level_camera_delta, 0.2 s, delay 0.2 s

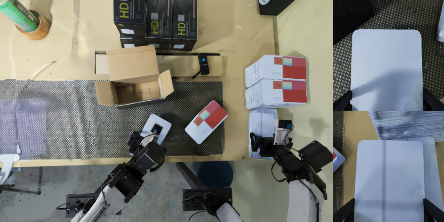R 447 679 -33, 1 86 52, 100 2 -5, 90. L 5 712 -44, 26 84 47, 88 -1 -48, 90. Camera 769, 9 99 9, 100 -9 0

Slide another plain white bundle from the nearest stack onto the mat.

R455486506506512496459 L433485495504489498459
